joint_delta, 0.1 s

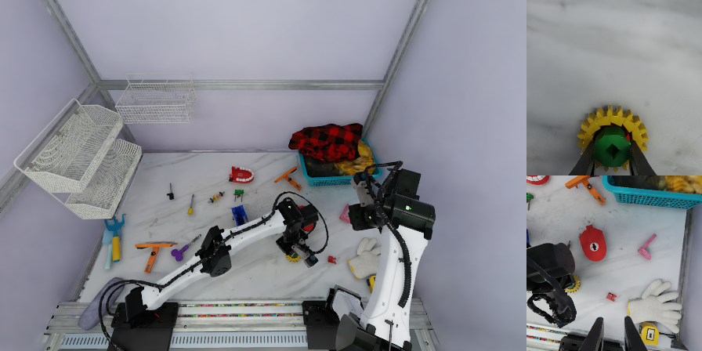R joints -24 62 82 -83 -17 -29, 215 -344 290, 49 9 -87, 17 -98 0, 18. L joints -64 161 159 -84 13 79, 202 -191 25, -18 -16 -97, -61 79 -2, 28. Camera -105 -70 883, 62 -1 -79, -1 -100 1

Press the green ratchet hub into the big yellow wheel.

R500500500500500500499 L495554551454483502472
